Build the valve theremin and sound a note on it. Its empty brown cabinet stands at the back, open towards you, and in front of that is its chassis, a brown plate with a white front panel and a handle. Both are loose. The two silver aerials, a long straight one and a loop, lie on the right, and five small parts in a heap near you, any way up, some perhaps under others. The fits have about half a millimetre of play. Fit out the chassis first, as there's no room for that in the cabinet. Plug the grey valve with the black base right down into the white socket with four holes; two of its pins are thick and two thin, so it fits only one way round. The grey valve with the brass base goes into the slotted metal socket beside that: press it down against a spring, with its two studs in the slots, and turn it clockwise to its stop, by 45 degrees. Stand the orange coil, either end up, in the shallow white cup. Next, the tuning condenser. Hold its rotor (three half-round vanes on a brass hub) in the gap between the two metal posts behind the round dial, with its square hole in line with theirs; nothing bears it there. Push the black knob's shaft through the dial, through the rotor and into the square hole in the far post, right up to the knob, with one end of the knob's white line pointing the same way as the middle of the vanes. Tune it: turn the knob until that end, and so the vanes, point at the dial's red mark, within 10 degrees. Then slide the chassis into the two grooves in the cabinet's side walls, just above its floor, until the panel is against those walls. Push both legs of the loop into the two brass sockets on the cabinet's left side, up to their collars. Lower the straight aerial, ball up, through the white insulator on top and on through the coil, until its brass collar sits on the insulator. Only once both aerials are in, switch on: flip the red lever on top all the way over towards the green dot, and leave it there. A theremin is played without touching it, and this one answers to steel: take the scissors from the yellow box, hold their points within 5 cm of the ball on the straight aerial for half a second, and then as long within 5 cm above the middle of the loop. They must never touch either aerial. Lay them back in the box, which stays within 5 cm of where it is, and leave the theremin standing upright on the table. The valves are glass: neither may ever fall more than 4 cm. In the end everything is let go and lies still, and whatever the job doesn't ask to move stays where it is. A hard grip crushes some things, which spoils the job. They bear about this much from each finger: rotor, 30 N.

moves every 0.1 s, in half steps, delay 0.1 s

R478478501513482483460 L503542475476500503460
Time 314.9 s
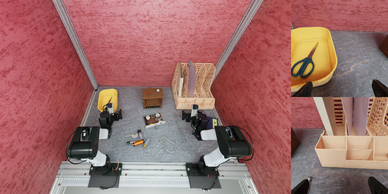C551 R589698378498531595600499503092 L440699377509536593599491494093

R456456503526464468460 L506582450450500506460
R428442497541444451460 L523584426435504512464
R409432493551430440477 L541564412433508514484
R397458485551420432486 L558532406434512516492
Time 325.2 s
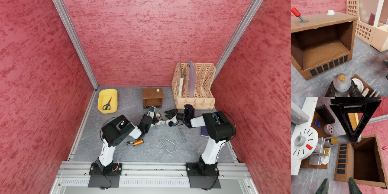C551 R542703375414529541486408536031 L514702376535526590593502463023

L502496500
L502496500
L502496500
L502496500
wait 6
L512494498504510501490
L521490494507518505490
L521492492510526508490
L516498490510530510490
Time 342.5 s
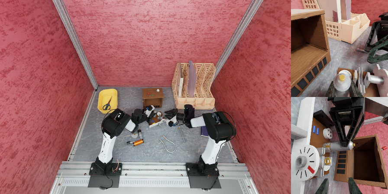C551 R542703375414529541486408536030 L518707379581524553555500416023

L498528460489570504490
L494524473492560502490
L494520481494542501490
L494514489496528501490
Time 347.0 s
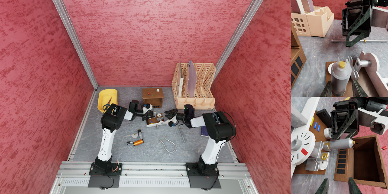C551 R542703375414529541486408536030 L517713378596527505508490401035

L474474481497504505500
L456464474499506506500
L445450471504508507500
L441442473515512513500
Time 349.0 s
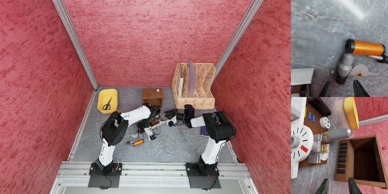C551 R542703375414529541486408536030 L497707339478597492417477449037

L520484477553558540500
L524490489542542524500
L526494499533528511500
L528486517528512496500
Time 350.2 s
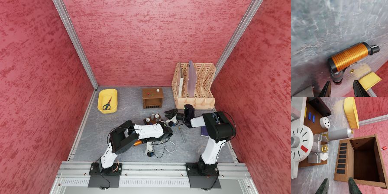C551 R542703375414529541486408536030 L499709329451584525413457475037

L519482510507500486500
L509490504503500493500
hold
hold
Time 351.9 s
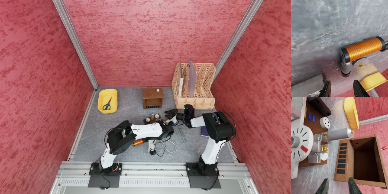C551 R542703375414529541486408536030 L503708332460587530409467473037

L464552514497500505500
L469546508497500505500
L473542506497502507500
L480532504497502505500
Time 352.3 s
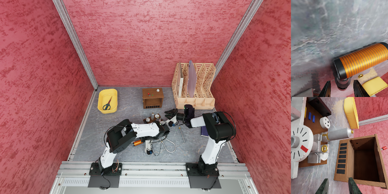C551 R542703375414529541486408536030 L498714333458587527410465472037

L480526504497502505500
L484518501
L485514499
L487512499499502506494
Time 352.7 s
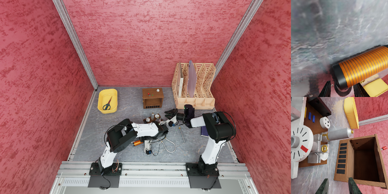C551 R542703375414529541486408536030 L497717334458587527410465473037

L487512499499500506494
L487512499499500506488
L485512499499500506488
L487510499499500504488
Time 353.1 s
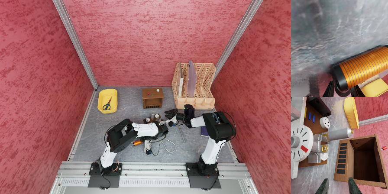C551 R542703375414529541486408536030 L496717334458587527411465473025

L492506500498500502488
L496506499498500500489
L496506499498500500494
L498504498498500500494
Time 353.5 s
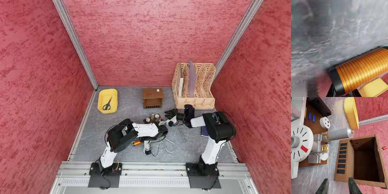C551 R542703375414529541486408536030 L495718334456586527411463473021

L500504498498500500494
L500504498498500498504
L500504498
L500504498
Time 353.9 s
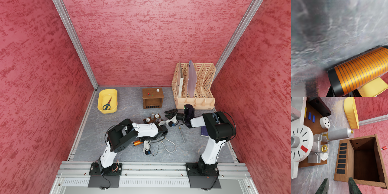C551 R542703375414529541486408536030 L495718334456585528411463473021

L500504498
L502504498
L502504498
L502504498
L502504498
L502504498
L502504498
L502504498
L502504498
L492496493496498503500
L485488487493498506500
L495472485491492498500
L505458485492486489500
L527442494491470467500
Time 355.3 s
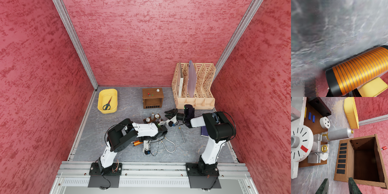C551 R542703375414529541486408536030 L494718334455586526412462473021

L549428508495456446500
L559416531499438427500
L561410549505428415500
L562412561506420409500
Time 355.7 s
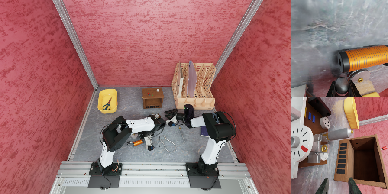C551 R542703375414529541486408536030 L496712337471595513414479454021

L565414566507416405500
L565414568506414403500
L566412570504414401500
L565406574505414399500
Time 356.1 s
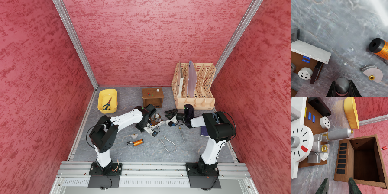C551 R542703375414529541486408536030 L498704347507599509440512421021

L564398581507414398500
L561388587511414396500
L561376596514414393500
L555368599519414388500
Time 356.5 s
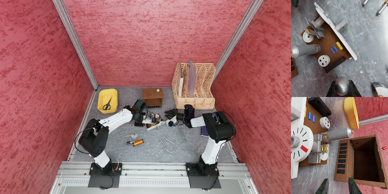C551 R542703375414529541486408536030 L498699356539590520490526404021

L550360602523414387500
L542370593524418389500
L537378588524420391500
L533408569521432406500
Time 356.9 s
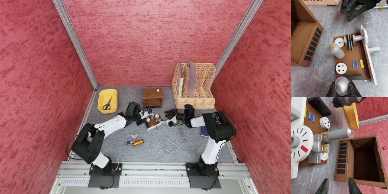C551 R542703375414529541486408536030 L500697363557569544542521412021

L530430555518442419500
L532446544518460439500
L537464531515474454500
L534464524515486466500
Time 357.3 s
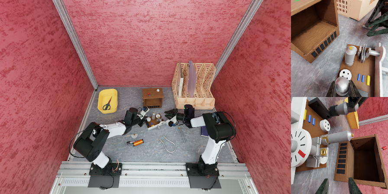C551 R542703375414529541486408536030 L500700367559553561569505428021

L528478515512492477500
L520482510509494484500
L520488506506496491500
L517488503505498493500
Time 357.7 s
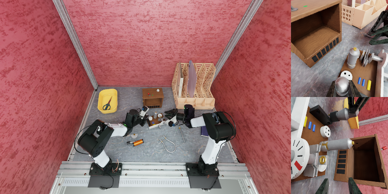C551 R542703375414529541486408536030 L501701369561546565573502431021

L516486501503498495500
L515488501
L515488501
L515488501
L514488499
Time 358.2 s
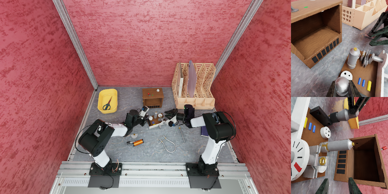C551 R542703375414529541486408536030 L502701369560545566573502432021

L514488499
L512488500
L511488502
L510488500
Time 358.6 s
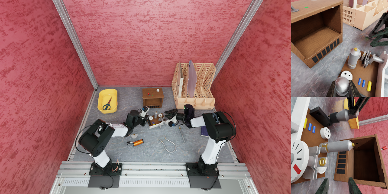C551 R542703375414529541486408536030 L502701369559545567574502433021

L508488500
L508488500
L507488503
L507488503
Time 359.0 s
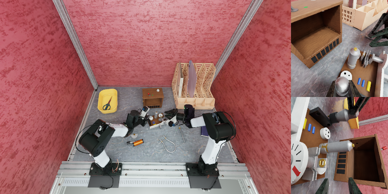C551 R542703375414529541486408536030 L503701368559545566574501433021

L505488503
L503490504
L501490504
L501490504
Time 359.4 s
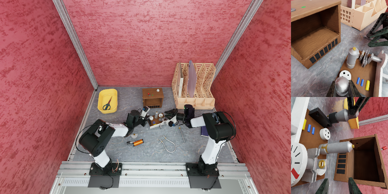C551 R542703375414529541486408536030 L503701368560545566573500432021

L501490504
L501490504
L501490504
L501490504
L501490504
L501490504
L499492504
L499494504
L499494504
L499494504
L499494504
L499494504
L498494502
L498496502
hold
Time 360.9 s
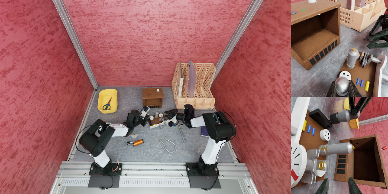C551 R542703375414529541486408536030 L504700368561544566573500432021

hold
L495504497496500503500
L492512491493500506500
L492494493495500503500
L492476493
L502456500502502498500
L511448506505504493500
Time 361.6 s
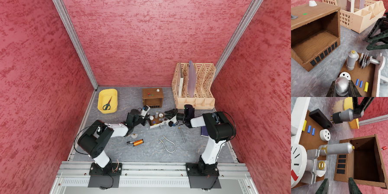C551 R542703375414529541486408536030 L504696369562543566573501431021

L520472508503506493500
L526496509499506496500
L531514510497506496500
L531532514496506499500
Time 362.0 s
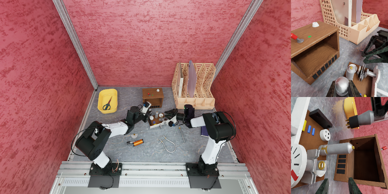C551 R542703375414529541486408536030 L507688372565535567571501430021

L526546507494506499500
L519550502492504502500
L510550498492502502500
L505550495490500502500
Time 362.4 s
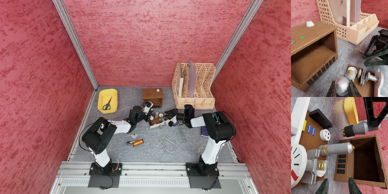C551 R542703375414529541486408536030 L511692374567535565570501428021

L500546492491500504500
L498544490491500504500
L498540488491500504500
L498540488489500504500
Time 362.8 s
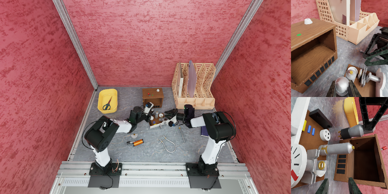C551 R542703375414529541486408536030 L512694375567534565569501428021

L495542487489500504500
L495542487489500506500
L495542487487500507500
L495542487487500507500
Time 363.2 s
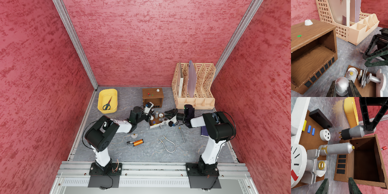C551 R542703375414529541486408536030 L512694375568534565569501428021

L495540487487500507500
L493536487489500504500
L494528491491500504500
L497514495
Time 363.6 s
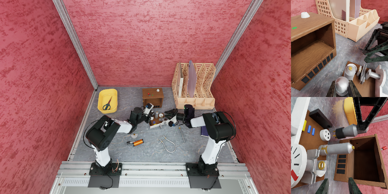C551 R542703375414529541486408536030 L512698373567537564569499428021

hold
hold
L500496502
L500494502
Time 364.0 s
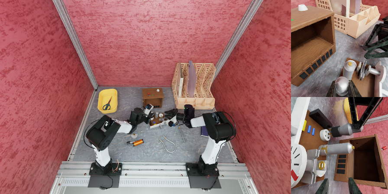C551 R542703375414529541486408536030 L511699373567540563569498428021

L500494502
L500494502
L500494502
L500494502
L500494502
L500494502
L501492504504500499500
L503490504505500497500
L503492505507500496500
L502496508507500496500
L501504506505500497500
L499514504
L498520502
